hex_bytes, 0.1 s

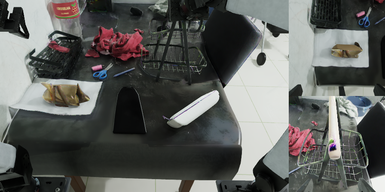R 125 236 608, 5 48 88, 100 -7 -2, 62. L -352 242 468, 0 87 50, 100 0 0, 95. Camera 560, 0 70 71, 100 -1 0

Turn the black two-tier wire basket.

80580180580E808805596800800800800800800000
